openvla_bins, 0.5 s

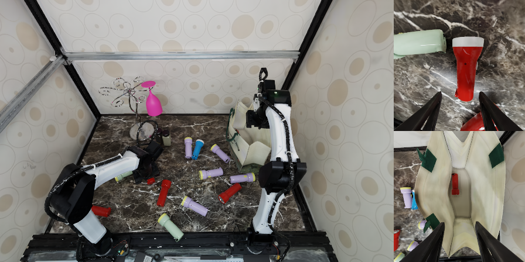R 257 -25 820, 1 33 94, 100 4 -2, 55. L -239 223 887, -13 51 85, 90 -30 32, 66. Camera 878, 1 -64 -77

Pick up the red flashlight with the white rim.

128 128 128 128 128 128 146 127 139 147 128 127 128 178
